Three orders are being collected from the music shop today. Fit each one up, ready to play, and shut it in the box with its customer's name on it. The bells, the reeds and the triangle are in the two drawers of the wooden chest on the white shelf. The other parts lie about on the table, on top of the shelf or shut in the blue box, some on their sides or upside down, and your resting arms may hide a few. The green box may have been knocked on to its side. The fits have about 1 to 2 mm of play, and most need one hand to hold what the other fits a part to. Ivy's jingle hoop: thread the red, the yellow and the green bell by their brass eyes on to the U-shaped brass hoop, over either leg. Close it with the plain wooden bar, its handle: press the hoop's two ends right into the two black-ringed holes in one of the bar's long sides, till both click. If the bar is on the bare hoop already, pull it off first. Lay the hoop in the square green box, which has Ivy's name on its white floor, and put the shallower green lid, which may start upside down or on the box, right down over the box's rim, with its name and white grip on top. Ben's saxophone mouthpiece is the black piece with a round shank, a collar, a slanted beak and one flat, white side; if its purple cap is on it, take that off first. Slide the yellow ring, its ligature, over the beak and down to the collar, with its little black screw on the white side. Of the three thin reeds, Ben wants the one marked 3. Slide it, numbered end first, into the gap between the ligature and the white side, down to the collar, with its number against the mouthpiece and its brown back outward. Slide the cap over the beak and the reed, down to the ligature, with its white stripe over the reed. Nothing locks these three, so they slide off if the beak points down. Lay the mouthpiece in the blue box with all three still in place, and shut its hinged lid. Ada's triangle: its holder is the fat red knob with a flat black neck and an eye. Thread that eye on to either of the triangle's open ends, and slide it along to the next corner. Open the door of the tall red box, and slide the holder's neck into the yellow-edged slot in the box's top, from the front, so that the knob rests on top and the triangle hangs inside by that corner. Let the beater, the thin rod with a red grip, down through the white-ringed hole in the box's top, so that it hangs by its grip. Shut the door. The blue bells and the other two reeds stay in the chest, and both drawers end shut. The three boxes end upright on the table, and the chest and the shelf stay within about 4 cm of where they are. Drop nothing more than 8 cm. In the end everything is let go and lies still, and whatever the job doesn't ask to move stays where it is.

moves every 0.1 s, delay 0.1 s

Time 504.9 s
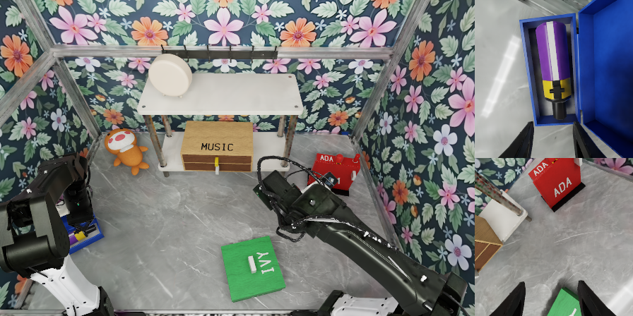C550 R541664352531572562567530432053 L375700357481597487458504591042

L486489513494549501500
L485490514495549501500
L484489516496549502500
L484489516497549502500
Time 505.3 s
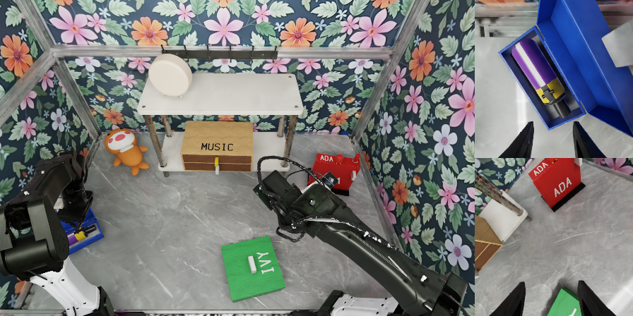C550 R541664352531572562567530432053 L374698358478597488502512599042

L485490515497549503500
L485491514497549502500
L486492514496550502500
L486492516497550502500
